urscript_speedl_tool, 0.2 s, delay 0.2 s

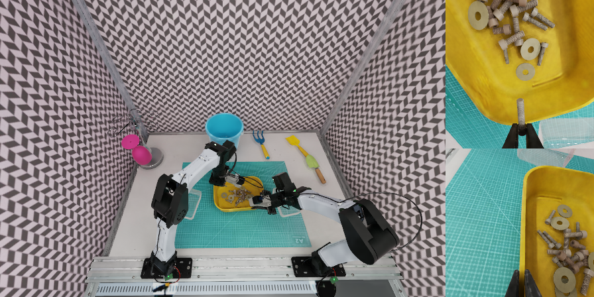R 128 820 313, -79 61 -2, -15 -15 98, 7. L -25 778 411, 2 100 -3, -28 -2 -96, 9. Camera 882, -1 78 63, 100 2 0

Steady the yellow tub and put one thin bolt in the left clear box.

speedl(in_tool([0.000, 0.000, 0.000, 0.00, 0.00, 0.00]), a=5) # right
rq_move(248) # right
speedl(in_tool([-0.007, 0.006, -0.006, 0.00, 0.00, 0.00]), a=5) # left
rq_move(243) # left
